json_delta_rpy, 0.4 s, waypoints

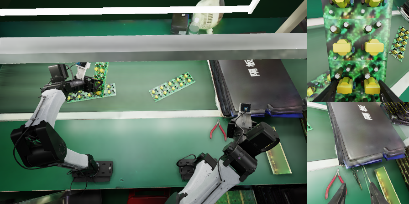R 170 -409 250, 68 -46 -57, -27 -88 38, 38. L 428 255 165, 58 -52 -63, -46 -84 28, 66. Camera 0 -38 859, 40 -1 -92, -2 -100 0

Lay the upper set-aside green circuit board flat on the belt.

{"right": {"position": {"x": -25.3, "y": -30.7, "z": -16.8}, "rotation": {"roll": -6.3, "pitch": 7.0, "yaw": -2.4}, "grip": 0.42}, "left": {"position": {"x": -0.8, "y": 58.6, "z": -10.1}, "rotation": {"roll": 3.5, "pitch": 7.7, "yaw": 5.0}, "grip": 0.27}}
